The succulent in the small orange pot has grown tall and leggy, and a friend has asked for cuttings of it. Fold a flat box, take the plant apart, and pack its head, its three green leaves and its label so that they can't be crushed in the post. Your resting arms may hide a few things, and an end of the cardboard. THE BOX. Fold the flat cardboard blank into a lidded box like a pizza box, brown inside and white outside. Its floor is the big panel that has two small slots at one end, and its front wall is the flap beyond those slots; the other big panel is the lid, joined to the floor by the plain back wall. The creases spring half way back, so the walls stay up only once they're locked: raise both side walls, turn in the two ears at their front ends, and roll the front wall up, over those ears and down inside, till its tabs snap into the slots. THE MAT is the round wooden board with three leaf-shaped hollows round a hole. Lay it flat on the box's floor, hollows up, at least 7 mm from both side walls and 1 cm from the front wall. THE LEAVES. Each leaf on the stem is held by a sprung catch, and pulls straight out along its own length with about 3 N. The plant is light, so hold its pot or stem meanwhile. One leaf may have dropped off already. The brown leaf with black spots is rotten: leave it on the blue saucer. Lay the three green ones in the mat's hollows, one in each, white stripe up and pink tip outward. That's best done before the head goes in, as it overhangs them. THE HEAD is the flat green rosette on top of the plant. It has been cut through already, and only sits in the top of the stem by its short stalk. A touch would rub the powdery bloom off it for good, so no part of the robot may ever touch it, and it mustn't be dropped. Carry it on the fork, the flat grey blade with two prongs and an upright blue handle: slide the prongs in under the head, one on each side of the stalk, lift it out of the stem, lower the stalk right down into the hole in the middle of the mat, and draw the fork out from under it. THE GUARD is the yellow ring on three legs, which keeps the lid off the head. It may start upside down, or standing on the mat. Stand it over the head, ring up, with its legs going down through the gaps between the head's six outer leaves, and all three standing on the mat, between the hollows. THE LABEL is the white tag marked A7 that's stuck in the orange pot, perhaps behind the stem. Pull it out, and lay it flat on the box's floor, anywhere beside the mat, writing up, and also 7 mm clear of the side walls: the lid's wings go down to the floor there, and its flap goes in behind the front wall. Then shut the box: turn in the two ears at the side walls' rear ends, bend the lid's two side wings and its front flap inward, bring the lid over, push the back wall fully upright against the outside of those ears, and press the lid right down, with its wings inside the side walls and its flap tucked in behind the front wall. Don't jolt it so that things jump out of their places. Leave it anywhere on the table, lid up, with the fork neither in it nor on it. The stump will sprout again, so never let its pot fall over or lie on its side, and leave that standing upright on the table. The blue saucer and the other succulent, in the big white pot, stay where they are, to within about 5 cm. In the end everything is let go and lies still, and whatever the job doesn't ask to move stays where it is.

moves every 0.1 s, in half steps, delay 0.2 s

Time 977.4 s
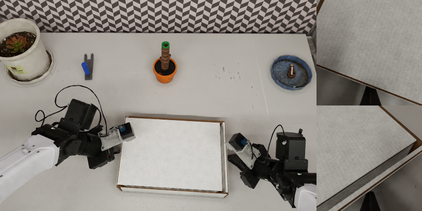C562 R545702318442568545560499580000 L466702323552584515529499404000

L536494508502504495500
R496498498 L538494508501504492500
R496498498 L540492509501504492500
R496496498 L542492508502506490500
R496496500 L545492507502506490500
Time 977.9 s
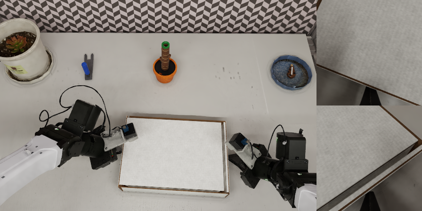C562 R546703318443568545561498580000 L467702323550585516531500405000

R495496498 L545492507502506490500
R494496499 L548492506503506488500
R494496499 L552492506503508488500
R494498499 L552492506502508486500
R494498499 L552490506502510486500
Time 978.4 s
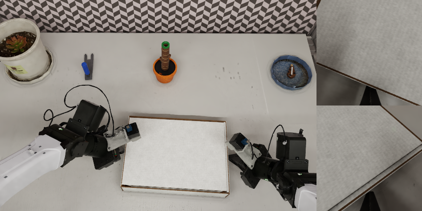C562 R546703318443568545561498579000 L468702323548586516532500405000

R494498499 L500500500500500500500
R494498499 L500500500
R494498499
R496498500
R496498500 L497498503501504494500
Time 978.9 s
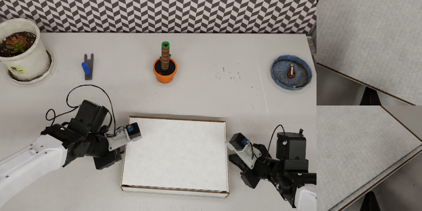C562 R546703318443568545561498579000 L468703323546587517533500406000

R496498500 L489496504501508489500
R496498500 L485496504503510484500
L483494503502514481500
R528494502 L468486498502514486500
R552488502 L452476498502512490500
R550460501492500488529 L445468495501510494514
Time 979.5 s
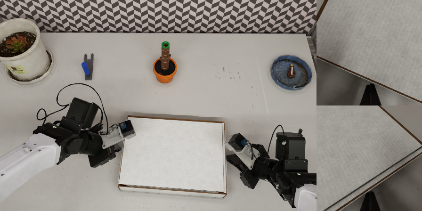C562 R544702317440567544559500581000 L465702324551585516532499405000

R534432502487496475529 L446466493501508494505
R512430497485492471519 L460470495500508496500
R493442486480496467522 L463470499500502496500
R482460476472502465522 L464466506501496494507
R486476478473506468512 L470468508501494494507
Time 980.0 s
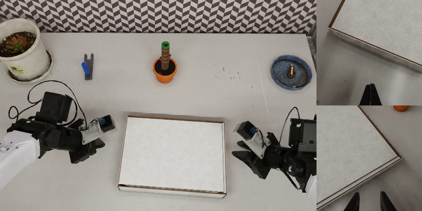C562 R547689321441569542556497583034 L454697326553583518532500405001

R479496493479512473500 L475468513501490492510
R470524497484518477500 L478470514501488492508
R469534501489518482500 L481474513501488492505
R492536512496520485500 L478468519501482492507
R517544521501522487500 L476464524501478492507
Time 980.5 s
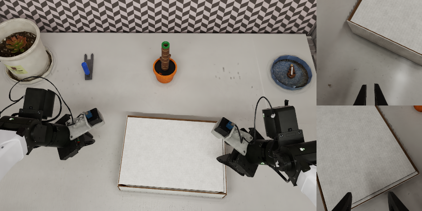C562 R535685317446579529549501587050 L447692328552582523539501408012

R526552521501520487500 L472458529502474490510
R526552521503516488500 L468458532504472491507
R525548522505514489500 L466460531502470490510
R523546522507512490500 L466460531502470490507
R523534522507512490500 L465460533502470490511
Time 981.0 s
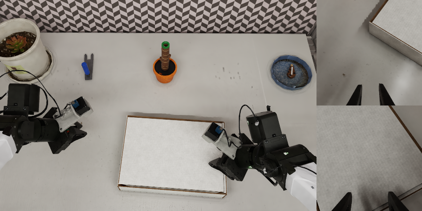C562 R533693316448581528552503585050 L441686332550580533552502415026

R523520522507512490500 L465460533504470491507
R526482521505512489500 L469462530503472493510
R530452516503512488500 L470466528502474495507
R533424515503512488500 L470468528504476495500
R537404521507514490500 L467470529503476497507
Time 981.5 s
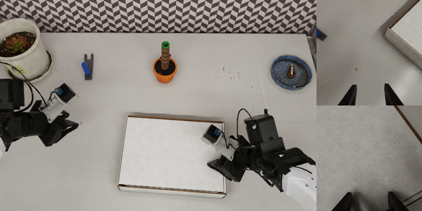C562 R533696317448581528552503585050 L435680337547577542566500425042

R546406519504516491500 L465472528503476497507
R549422513501516489500 L467470529505476498500
R559444525500524491506 L466470531505476498507
R568460540502530495506 L464468530505474498507
R571472548504532495500 L465466533507476499500
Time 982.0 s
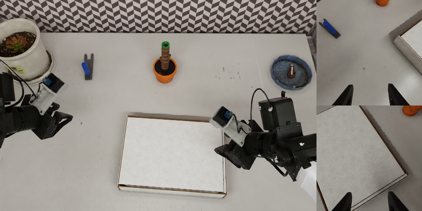C562 R536678321449579535557500582052 L430675340544576549575499434052

R570474558505536498505 L464466532507474499507
R569472566506538501505 L463466534507474499507
R566470567508538501500 L464468532507476499500
R567466575511538501506 L463466534509476500507
R564462576513538501505 L463468534509476500507
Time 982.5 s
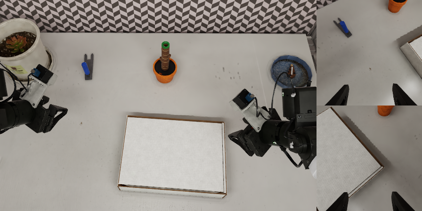C562 R547673330455578544570501571060 L426671344538575554583497445063

R565462574513538501500 L463468534509476500500
R553470557512530499500 L469474530508482501500
R548474548510528498505 L478482525506486501500
R545476545508526497505 L483488519505492502500
R549476547508526497500 L485492518505494502500
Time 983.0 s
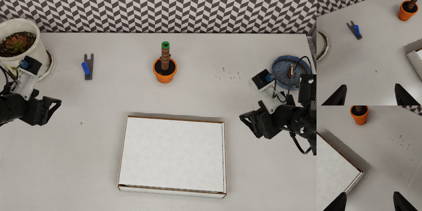C562 R555669340460574554581501558066 L422667347533573560589497454070

R550476545509526495500 L486492516505494502500
R546478539509524495500 L486492516505494502500
R543478535508522493500 L489492515504496502500
R542480532508522493500 L492494512
R544480533508522493500 L496500509
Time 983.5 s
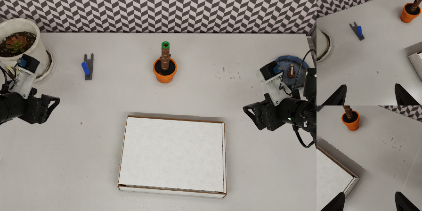C562 R558667344462572558585503552070 L420666348531572562590498456070

R545482531506522492500 L498506504
R545484531506520492500 L500508500
R540484527507518490500 L501504498
R537488521507516490500
R536488518507516490500
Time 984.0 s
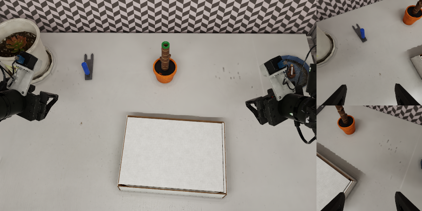C562 R560666347464571560587504548070 L420665349530572563590499457070

R534488518505516489500
R535490516505516489500
R531488514504514491500
R524492511503510493500
R513494506502506496500
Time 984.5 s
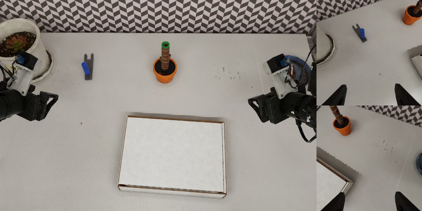C562 R562665348467571562589501545070 L420665349530572563590499457070

R503498503
hold
hold
hold
hold
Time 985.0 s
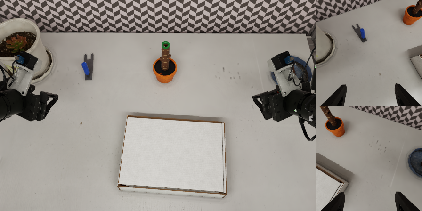C562 R565664350472571564591499541070 L420665349530572563590499457070

hold
hold
hold
hold
hold
